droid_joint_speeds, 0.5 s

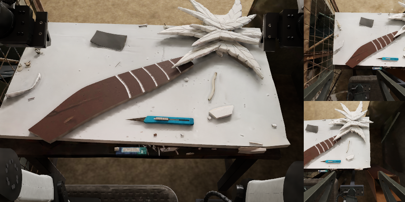R joints -13 77 99 -83 -5 -10, 278 -267 312, 48 -1 -87, -2 -100 0, 94. L joints 13 79 101 -86 6 11, 276 267 302, 45 0 -89, 2 -100 1, 94. Camera -117 4 692, 54 0 -84, 2 -100 2

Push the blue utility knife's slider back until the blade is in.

[-0.02, -0.23, -0.55, 0.34, -0.29, -0.44, 0.57, -0.16, -0.32, -0.62, 0.43, 0.20, 0.28, 0.58]
